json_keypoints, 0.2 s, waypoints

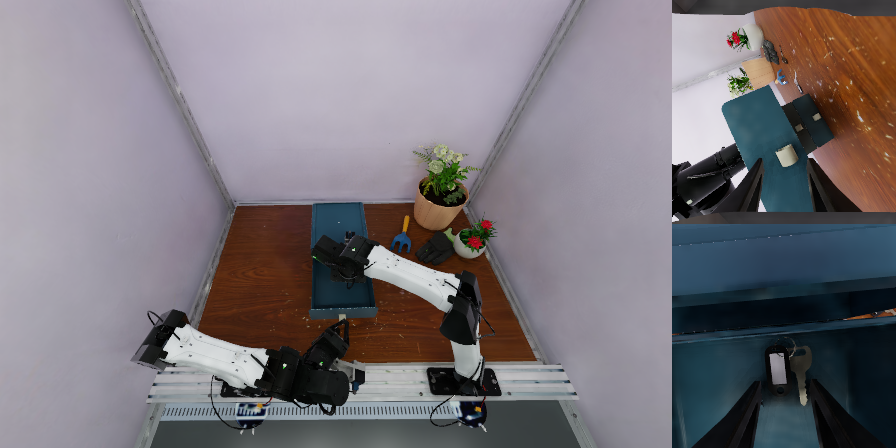R 276 28 170, 43 -3 -90, -7 -100 0, 44. L 102 55 184, 82 -46 -35, -10 47 -87, 46. Camera -115 65 867, 65 0 -76, 0 -100 -1
{"right": {"points": [224.7, 31.8, 278.1, 277.9, 60.2, 169.5, 273.6, -3.8, 169.6]}, "left": {"points": [4.2, 110.6, 225.8, 98.7, 70.8, 155.4, 105.6, 39.7, 212.8]}}

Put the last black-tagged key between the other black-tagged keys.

{"right": {"points": [221.5, 31.3, 275.0, 272.3, 56.0, 165.3, 269.0, -1.7, 166.0]}, "left": {"points": [4.2, 110.4, 225.8, 98.6, 70.7, 154.9, 105.7, 39.3, 213.2]}}
